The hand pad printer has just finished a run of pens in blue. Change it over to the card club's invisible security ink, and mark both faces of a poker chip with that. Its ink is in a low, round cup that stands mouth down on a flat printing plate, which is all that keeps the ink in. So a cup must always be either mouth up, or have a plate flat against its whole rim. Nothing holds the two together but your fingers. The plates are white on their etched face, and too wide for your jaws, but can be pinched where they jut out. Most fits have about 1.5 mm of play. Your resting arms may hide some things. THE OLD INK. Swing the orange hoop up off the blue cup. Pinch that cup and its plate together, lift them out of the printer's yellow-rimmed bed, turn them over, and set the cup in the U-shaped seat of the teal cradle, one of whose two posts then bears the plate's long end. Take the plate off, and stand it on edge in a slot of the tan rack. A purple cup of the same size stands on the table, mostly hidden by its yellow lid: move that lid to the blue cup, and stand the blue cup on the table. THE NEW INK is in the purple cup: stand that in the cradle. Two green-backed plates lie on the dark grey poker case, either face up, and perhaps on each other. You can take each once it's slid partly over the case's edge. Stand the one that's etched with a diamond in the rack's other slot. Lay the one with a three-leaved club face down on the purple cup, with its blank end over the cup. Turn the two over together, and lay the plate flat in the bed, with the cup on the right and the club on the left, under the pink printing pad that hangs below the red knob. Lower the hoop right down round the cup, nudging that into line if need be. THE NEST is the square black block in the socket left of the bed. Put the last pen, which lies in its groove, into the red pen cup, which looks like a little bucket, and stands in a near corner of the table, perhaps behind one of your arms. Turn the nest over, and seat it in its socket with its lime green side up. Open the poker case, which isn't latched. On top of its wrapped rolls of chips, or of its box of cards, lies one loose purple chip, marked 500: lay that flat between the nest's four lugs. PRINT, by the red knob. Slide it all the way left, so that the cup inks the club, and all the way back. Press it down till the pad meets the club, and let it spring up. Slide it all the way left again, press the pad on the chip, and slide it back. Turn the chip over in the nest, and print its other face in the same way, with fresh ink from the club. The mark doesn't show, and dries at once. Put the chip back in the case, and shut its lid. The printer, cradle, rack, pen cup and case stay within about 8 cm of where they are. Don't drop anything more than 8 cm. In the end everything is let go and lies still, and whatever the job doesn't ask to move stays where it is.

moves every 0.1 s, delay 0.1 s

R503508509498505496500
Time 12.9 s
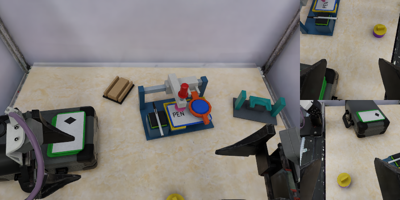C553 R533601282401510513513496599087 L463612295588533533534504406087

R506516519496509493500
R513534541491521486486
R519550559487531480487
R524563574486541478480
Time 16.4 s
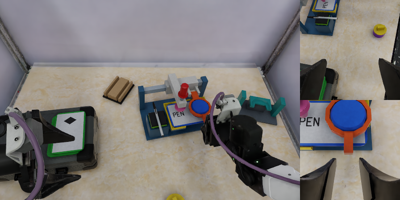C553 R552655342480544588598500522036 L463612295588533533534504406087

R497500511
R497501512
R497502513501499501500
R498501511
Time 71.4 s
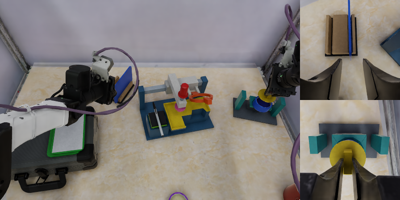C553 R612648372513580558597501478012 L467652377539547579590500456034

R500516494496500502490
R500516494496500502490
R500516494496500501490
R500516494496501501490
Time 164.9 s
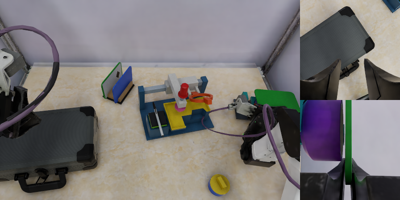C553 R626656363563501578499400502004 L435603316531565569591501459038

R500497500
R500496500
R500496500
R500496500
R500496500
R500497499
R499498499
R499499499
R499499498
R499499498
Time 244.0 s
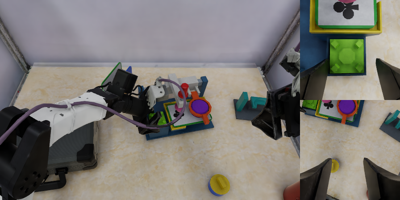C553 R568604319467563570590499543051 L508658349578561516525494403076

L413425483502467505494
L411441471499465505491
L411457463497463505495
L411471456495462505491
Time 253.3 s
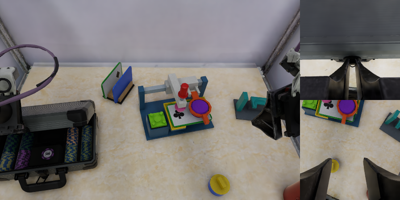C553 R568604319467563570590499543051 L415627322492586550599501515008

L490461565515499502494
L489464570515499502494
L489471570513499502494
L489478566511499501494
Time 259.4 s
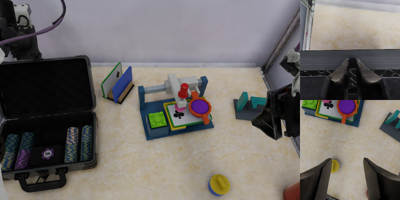C553 R568604319467563570590499543051 L404624390488567573599500515021

L503499508503501500500
L508492516508502500500
L508484520510503500500
L507484520510502500500
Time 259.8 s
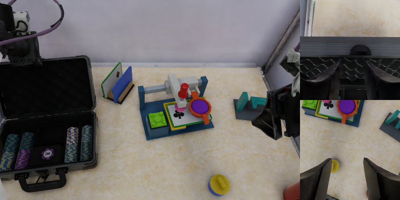C553 R568604319467563570590499543051 L402628386487572568598501517034

L505480513510502500500
L506476507509502500500
L508473489509501501500
L511470472509501501500
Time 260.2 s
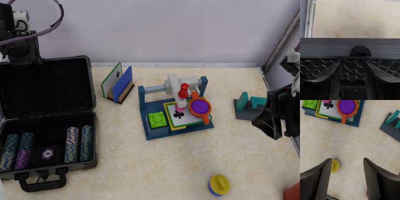C553 R568604319467563570590499543051 L402627386487571569598501517034

L515484447509501501506
L518494435510501501506
L518510429511501501509
L517519432511501501505
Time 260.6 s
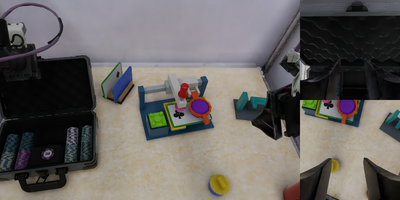C553 R568604319467563570590499543051 L407628366488571569599501516040

L516524435511500501507
L515526435511500501500
L515526434510499501508
L515526432510499501505
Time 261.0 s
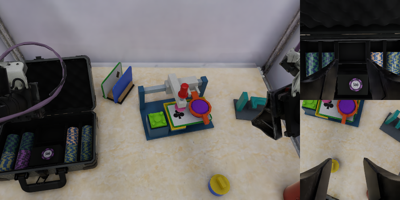C553 R568604319467563570590499543051 L413638339488568572599500515048

L513528439509499501507
L512532444507499501500
L506535468504498501500
L502538488502498501500
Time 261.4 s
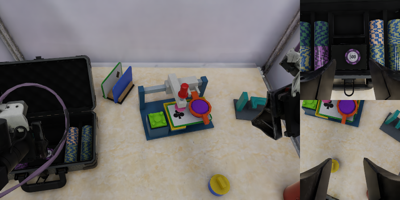C553 R568604319467563570590499543051 L418647317489562578599500514055

L498532505
L498527512
L498513512503499501500
L499503511504499501500
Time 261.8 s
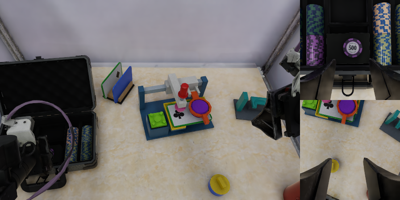C553 R568604319467563570590499543051 L419658315488564576599501515055

L499498509504499501500
L499500506503499500500
L499501504
L499502504
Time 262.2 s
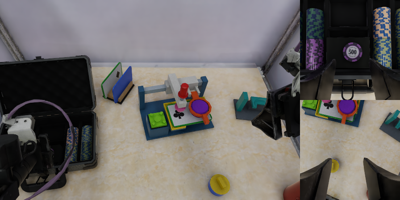C553 R568604319467563570590499543051 L419657316487562578599500516055

L499503502
L500504501
L500503500
L500502500
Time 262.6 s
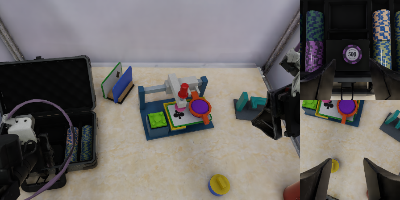C553 R568604319467563570590499543051 L418658317487561578599500516055

hold
hold
hold
hold
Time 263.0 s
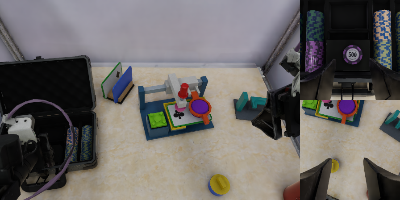C553 R568604319467563570590499543051 L418658317487561578599500517055

L500503501
L500506503
L499511506
L499513509
L499510510
L499506510
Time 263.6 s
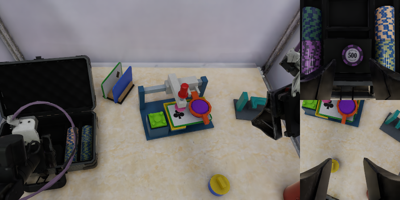C553 R568604319467563570590499543051 L418662318487563576599501516055

L499502511504501500500
L499499509503501501500
L499498506
L500497504
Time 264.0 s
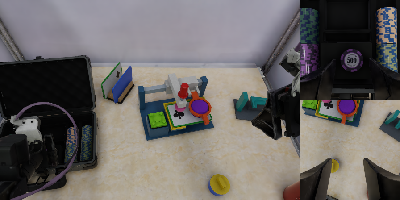C553 R568604319467563570590499543051 L418665320487562577599500516055

L499496503
L499497502
L499499502
L499500502
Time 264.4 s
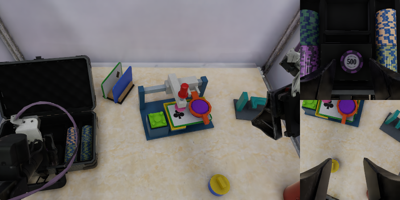C553 R568604319467563570590499543051 L418664321487562578599500516055

L499503501
L500507500
L500508499
L500507500
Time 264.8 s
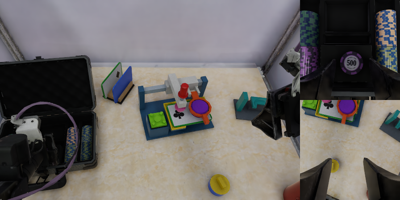C553 R568604319467563570590499543051 L418665321487561578599500516055

L499503500
L499504499
L499504498
L500504498
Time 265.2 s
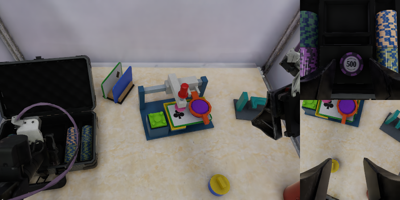C553 R568604319467563570590499543051 L418666321487560579599500516055

L500504498
L500504497
L499504497499501500460
L500504497499501500460
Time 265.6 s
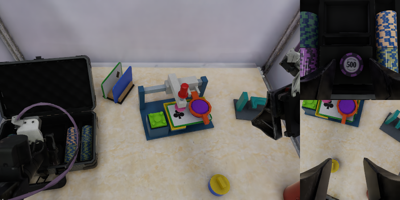C553 R568604319467563570590499543051 L418665322487560579599500516050

L500504497498501500460
L500504497498500500463
L500504497498500500463
L500504497498500500463
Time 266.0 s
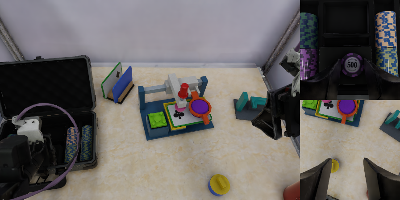C553 R568604319467563570590499543051 L418665322487559579599501515039

L501504497
L500503497
L500503497
L500503497
L500503497
L500503497
L500503497
L500503497
L500503497
L500503497
L500503497
L500503497
L500503497
R489498508498501500500 L500498497
R478496515496503501500 L500492497
R454491533494508501500 L507481500498503500490
R438483548493514500500 L514471505498506500490
R429479558495519500500 L540466517499518500490
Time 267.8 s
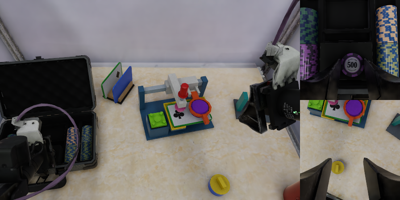C553 R558604323466567565589502545051 L419665319488563576599501515039

R431478563497525500500 L563461530502528500490
R452485549499525499500 L586459542506539499490
R469487535501523499500 L597458549508543497490
R491491515501517499500 L602457552511545495490
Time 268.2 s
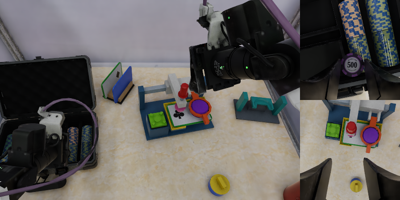C553 R532600342473570566594503535051 L435663321507573568599503487039

R504490504502512499500 L606455553513547493490
R508492499501508499500 L608453554514548491490
R507493498501505499500 L610452552515548490490
R505493498501504500500 L612451550515549488490
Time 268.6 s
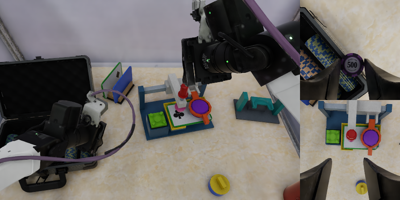C553 R531599344480570568597503526051 L463660332536575556584500445039

R503493499502503500500 L614452546515549487490
R502494499 L611455541514548486490
R501496499 L608458537513547485490
R500496499 L586470527512538486490
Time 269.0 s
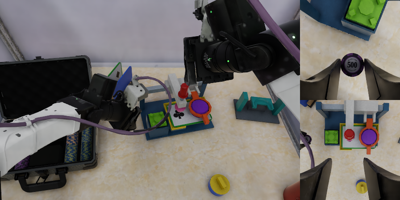C553 R532599344482570569597502523051 L492655345562570535552497415039

R500497499 L565481519511530487490
R500497499 L540488509509519489490
R500498499 L527488508509512490490
R500498499 L522484509509507490490
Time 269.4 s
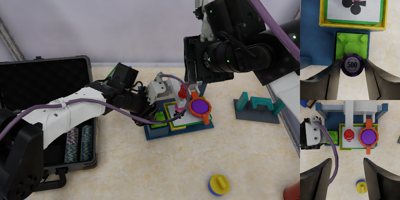C553 R532598344483570569597502522051 L507657350572567519528496404039

R500498499 L520484509508505491490
R500498499 L520484510508504491490
L519484510508504491490
R500498499 L519484510508504491490
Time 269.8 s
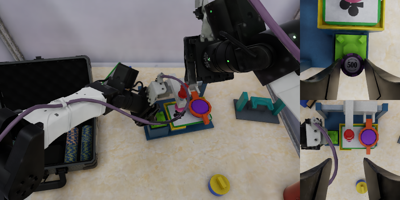C553 R532598344483570569597502522051 L507657349573566518526497404039

L519484510508504491490
L518484510507503492490
L515484510507502493490
L511484510507501495490
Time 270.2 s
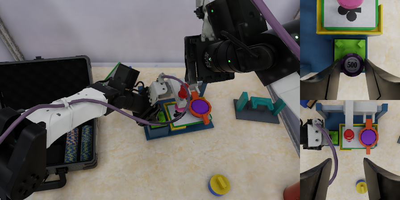C553 R532598344482569570597502522051 L510656349576563516523497403039

L508485510506500496490
L505486510505499497490
L503488508504499498490
L501491505
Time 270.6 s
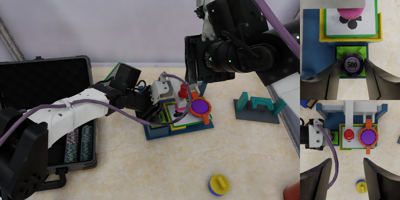C553 R532597344482569570597502522051 L512654351578560518522501403039

L499495502
L498498500
L498499500
L498499500
L498499500
L498499500
L498499500
L498499500
L498499500
L498499500
L498499500
L499502499
L500504498
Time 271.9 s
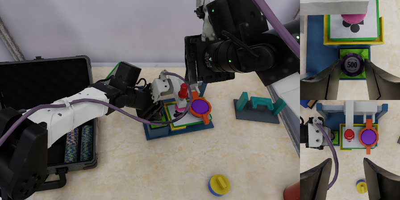C553 R532597344482569570597503522051 L513653352578559519522502403039

L500504499
L500507498
L501510497500500499490
L501510497
L501511496
L501509496
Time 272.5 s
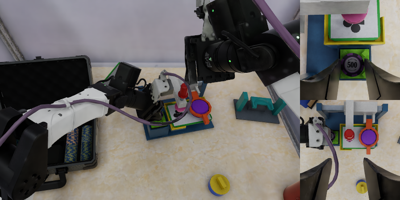C553 R532597344482569570597503523051 L513654352579559520523502403039

L501508496
L501508496
L501509496
L500507496
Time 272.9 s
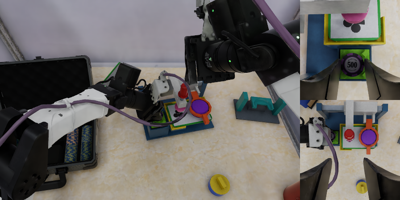C553 R532597344482569570597503523051 L513654352579558520523502403039

L501504497
L501501499
hold
hold
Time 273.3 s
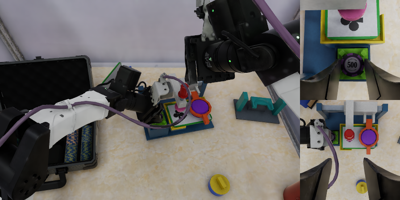C553 R532597344482569570597503523051 L513656351579558520523502403039

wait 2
L500502499
L500503499
L501506498
L501508498
L501508499
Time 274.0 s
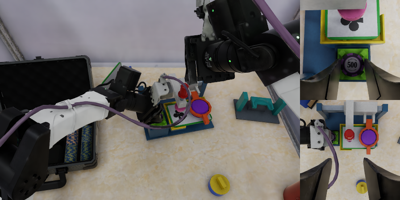C553 R532597344482569570597503523051 L513656351579558520523502403039

L501507500
L500506500
L500506500
L500506499
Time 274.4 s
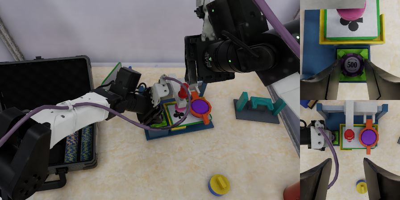C553 R532597344482569570597503523051 L513657351579558520523503403039

L500505500
L500505500499500501514
L500505500499500501514
L500505500499500501514
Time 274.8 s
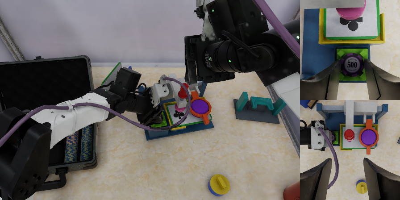C553 R532597344482569570597503523051 L513657351579558520523503403044

L500505500
L500505500
L500505500
L500504500
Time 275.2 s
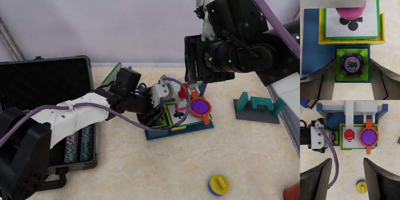C553 R532598344482569570597503523051 L513657351579558520523502403051

L500503500
hold
hold
hold
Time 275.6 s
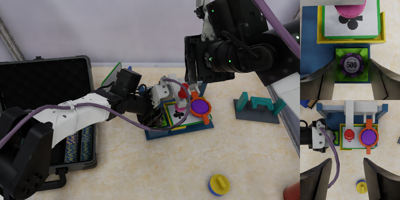C553 R532598344482569570597503523051 L513658351579558519522502403051

L500493500
L500487500
L488474495
L476462490
R501510502 L451454479
R501519504499501499500 L430446468502501499500
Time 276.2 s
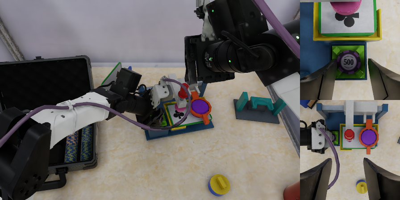C553 R532598344482569570597503523051 L511657349578560518522500403051

R503537509 L412448459
R504540514501502500500 L409454458
R504535521503502501500 L429469460500503499500
R501523526506501503500 L447482463499505499500
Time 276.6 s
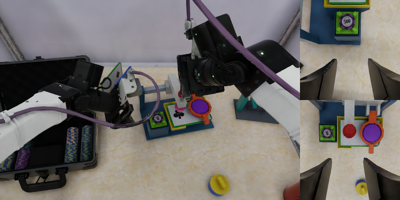C553 R531615345486576564597500523051 L487641341577560523526503404051

R501507527508501504500 L472494471497505499500
R501505524507501503500 L486500478497505498500
R501501517505500502500 L495500484497504498500
R502500512503500501500 L496498488499503498500
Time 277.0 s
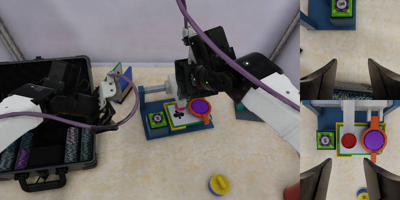C553 R530620350484572567598501522051 L478638335577560521524503403051

R504499508 L496496491499502498500
R505500506 L496495492500502497500
R506500505 L497495493
R506500504 L497495495
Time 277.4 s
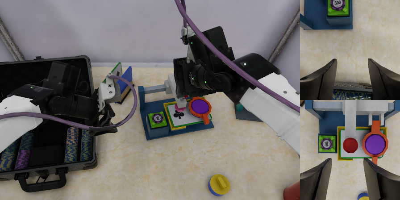C553 R529620352483571568597502522051 L477639333578560519522501403051

R505500504 L500496497
R503499502
L500502500
L500503500
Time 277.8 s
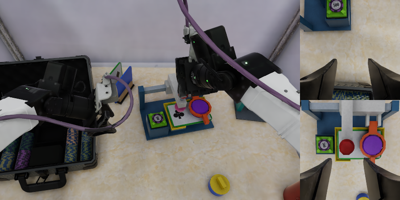C553 R531620353484571568598501522051 L477637332579558518521502402051

L500502501
hold
R500498500
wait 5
R499501502
R499503503
R498508507
R497513510
R497515510
R498517509
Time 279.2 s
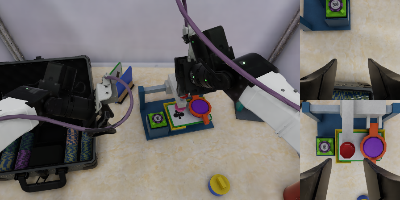C553 R530621354484571569598501522051 L477637332579558518521501402051

R498517507
R499517506
R499517506
R499516505
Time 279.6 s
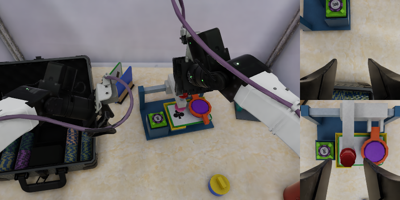C553 R529624357483570569598502522051 L477637332579558518521501402051

R499516504
R499516504
R500514502
R501512501
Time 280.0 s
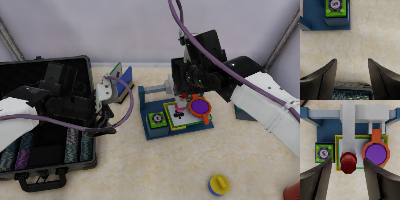C553 R529626358483570570598502522051 L477638332579558518521501402052

R501510499
R501509499
R501510498
R502509498
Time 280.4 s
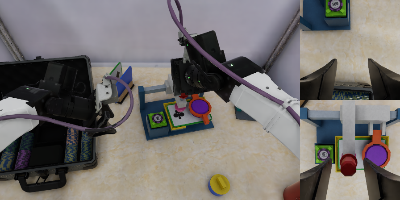C553 R528627359483570569598502522051 L477638332579558518521501402052

R501506499498501500460
R501502500499501500460
R500500501500501500461
R500499501500501500479
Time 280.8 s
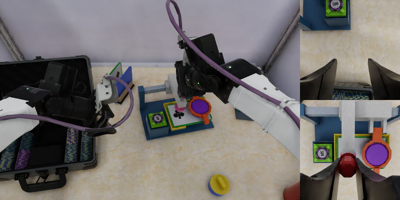C553 R529629358484571568598501522022 L477638332579559518521501402052

R500499500500501500479
R500499501500501500479
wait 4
R496499500
R491499499
R480498497
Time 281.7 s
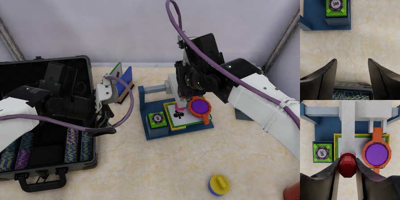C553 R529629358484572568598501522022 L477638332579559518522501402052

R471498496
R459498494
R455497493501501502490
R467497496501501502490
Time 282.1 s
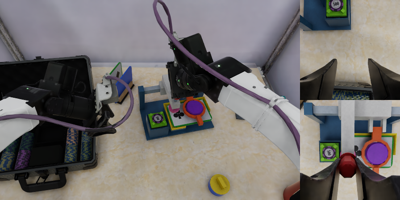C553 R522629357485572567598500522022 L477638332579559518522501402052

R472497497502501502490
R476497498502501502490
R474497498502501503490
R475496498502501503490
